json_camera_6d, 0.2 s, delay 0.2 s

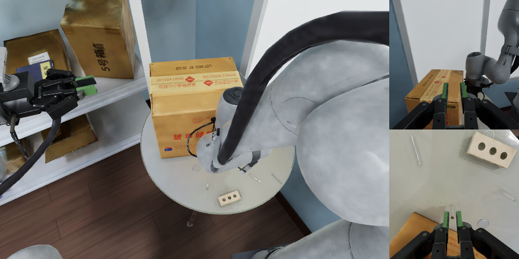R 98 107 866, 0 55 84, -74 56 -37, 16. L -236 -100 560, 95 -25 17, 31 80 -51, 25. Camera 838, 1 -55 -84
{"right": {"position": [0.098, 0.107, 0.866], "rotation": [0.668, 0.626, -0.404, -0.745, 0.558, -0.366], "gripper": 0.016}, "left": {"position": [-0.236, -0.100, 0.560], "rotation": [0.010, -0.543, -0.840, 0.306, 0.801, -0.514], "gripper": 0.025}}

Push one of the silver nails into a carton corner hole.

{"right": {"position": [0.098, 0.107, 0.866], "rotation": [0.670, 0.624, -0.403, -0.742, 0.560, -0.367], "gripper": 0.000}, "left": {"position": [-0.236, -0.099, 0.560], "rotation": [0.010, -0.543, -0.840, 0.306, 0.801, -0.515], "gripper": 0.025}}
